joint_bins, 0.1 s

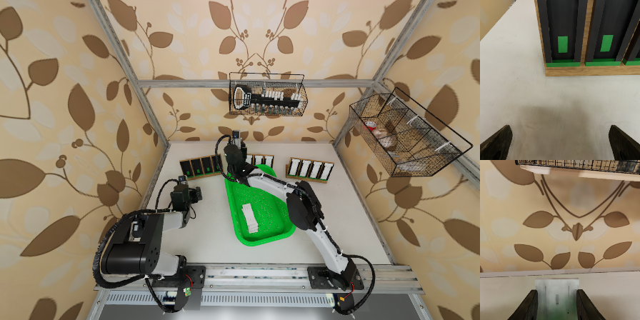R joints 47 140 118 13 51 5, 540 82 220, 99 -7 -10, -7 -100 2, 38. L joints 1 87 22 31 -10 -7, 361 340 43, 80 19 -56, 22 -97 -2, 94. Camera -47 61 792, 63 1 -77, 1 -100 -1

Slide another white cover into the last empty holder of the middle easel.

128 129 128 129 128 128 89 128 128 128 128 128 128 255
